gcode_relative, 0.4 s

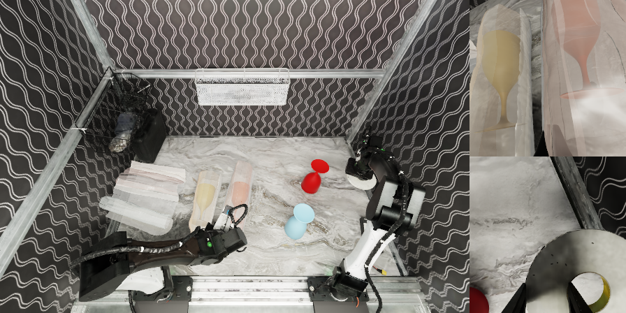R 441 -475 93, 35 -16 -92, -41 -91 0, 42. L 202 113 89, 74 -2 -67, -26 -93 -27, 2. Camera -120 56 908, 63 0 -78, 0 -100 0

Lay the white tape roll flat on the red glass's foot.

T1 G91 G1 X1.1 Y10.0 Z74.1 A0.2 B0.3 C0.0 S0.0
T2 G91 G1 X0.7 Y2.6 Z45.5 A0.1 B-0.1 C0.3 S0.0
